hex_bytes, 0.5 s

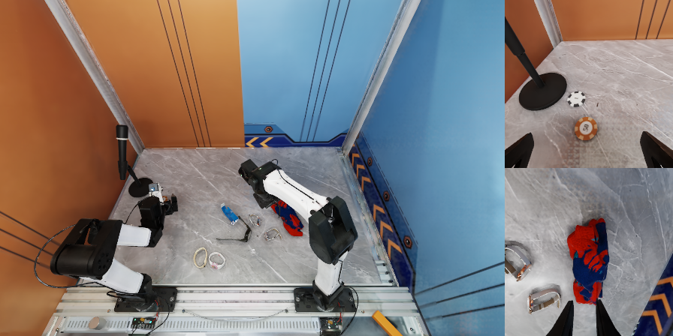R 74 728 456, 28 91 31, 83 -39 39, 24. L -409 792 505, -28 38 88, 96 12 25, 99. Camera 876, -1 76 65, 100 1 0

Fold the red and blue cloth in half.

done
